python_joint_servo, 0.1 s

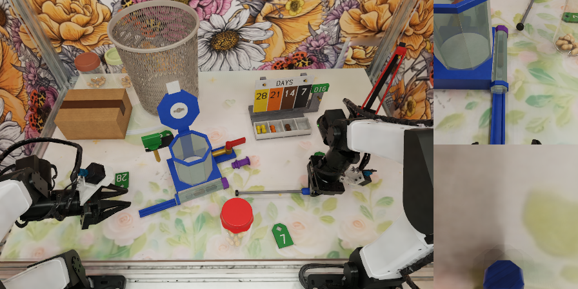R joints 5 92 48 -46 -8 94, 242 -260 26, -1 14 -99, -100 -1 1, 18. L joints 21 62 28 -56 62 90, 176 212 124, 32 -83 -46, -93 -36 0, 36. Camera -123 -23 721, 60 3 -80, 0 -100 -3
right.servo_j([0.090, 1.609, 0.835, -0.806, -0.147, 1.639])
right.gripper.move(0.018)
left.servo_j([0.362, 1.084, 0.494, -0.982, 1.080, 1.566])
left.gripper.move(0.036)

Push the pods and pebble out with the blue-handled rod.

right.servo_j([0.071, 1.807, 1.101, -0.905, -0.099, 1.415])
right.gripper.move(0.002)
